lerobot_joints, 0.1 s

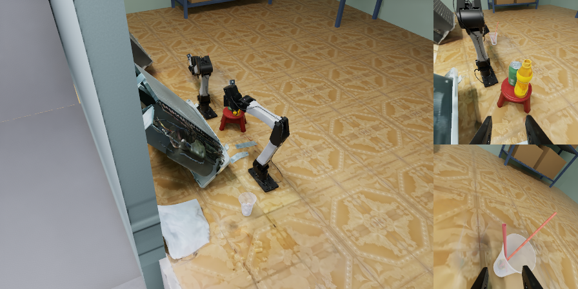R joints -100 76 31 29 12 -24, -106 -780 180, -37 -88 -28, -87 23 44, 39. L joints -67 69 80 -40 42 19, 25 42 381, -36 -86 -36, -93 38 0, 38. Camera 871 1538 1460, -34 -69 -64, -89 45 0
{"right_j1.pos": -100.2, "right_j2.pos": 76.4, "right_j3.pos": 31.2, "right_j4.pos": 28.7, "right_j5.pos": 12.2, "right_j6.pos": -23.7, "right_grip.pos": 41, "left_j1.pos": -66.5, "left_j2.pos": 68.8, "left_j3.pos": 80.1, "left_j4.pos": -39.7, "left_j5.pos": 42.2, "left_j6.pos": 19.2, "left_grip.pos": 40}

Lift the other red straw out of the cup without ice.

{"right_j1.pos": -100.2, "right_j2.pos": 76.7, "right_j3.pos": 31.0, "right_j4.pos": 30.2, "right_j5.pos": 12.7, "right_j6.pos": -24.6, "right_grip.pos": 40, "left_j1.pos": -66.5, "left_j2.pos": 68.8, "left_j3.pos": 80.1, "left_j4.pos": -39.7, "left_j5.pos": 42.2, "left_j6.pos": 19.2, "left_grip.pos": 40}
